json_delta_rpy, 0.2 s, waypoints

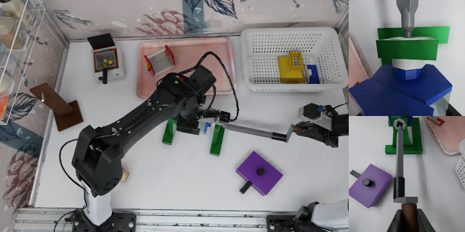R 264 -298 163, 17 70 -70, 97 -23 1, 21. L 318 10 124, 12 -16 -98, -96 22 -15, 76. Camera -11 7 905, 40 8 -91, 2 -100 -8

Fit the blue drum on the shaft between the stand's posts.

{"right": {"position": {"x": 1.0, "y": 10.0, "z": -1.8}, "rotation": {"roll": -0.3, "pitch": 0.2, "yaw": 0.0}, "grip": 0.11}, "left": {"position": {"x": 0.0, "y": -1.0, "z": 3.0}, "rotation": {"roll": -0.3, "pitch": -0.2, "yaw": -0.1}, "grip": 0.37}}
